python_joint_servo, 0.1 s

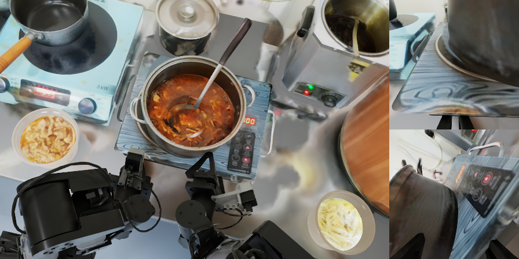R joints 53 96 10 67 56 78, 278 -88 95, 98 -9 -20, -22 -45 -86, 75. L joints -56 108 7 73 -54 -23, 267 90 50, 96 2 -28, 2 -100 -1, 10. Camera 11 6 872, 41 -4 -91, 21 -97 13
right.servo_j([0.917, 1.674, 0.177, 1.164, 0.980, 1.367])
right.gripper.move(0.075)
left.servo_j([-0.972, 1.878, 0.121, 1.271, -0.934, -0.406])
left.gripper.move(0.010)

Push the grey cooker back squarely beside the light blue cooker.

right.servo_j([0.891, 1.679, 0.232, 1.247, 0.949, 1.342])
right.gripper.move(0.074)
left.servo_j([-0.944, 1.867, 0.159, 1.373, -0.947, -0.403])
left.gripper.move(0.009)
